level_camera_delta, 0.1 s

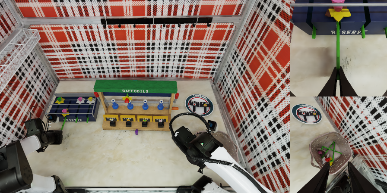R 277 680 286, 63 65 42, 75 -38 -54, 44. L -473 837 424, 1 82 58, 100 0 -1, 7. Camera 877, -1 77 64, 100 1 0

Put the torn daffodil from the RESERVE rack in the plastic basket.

R500500500500500500499 L501502469499500500493
